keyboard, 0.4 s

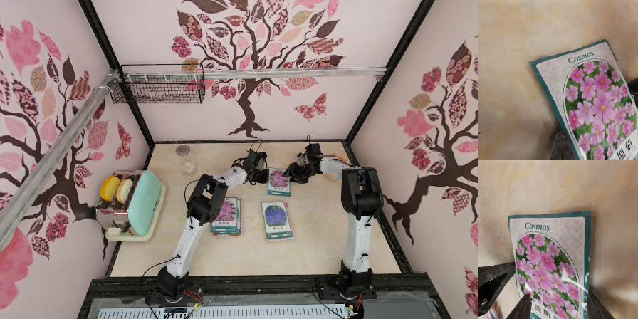R 237 852 606, -57 79 24, 79 60 -13, 51. L 132 867 614, 59 73 35, 78 -41 -47, 0. Camera 881, 0 76 65, 100 1 0

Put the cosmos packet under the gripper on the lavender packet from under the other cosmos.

R> d1 r5 i1 j11 x4 L> r1
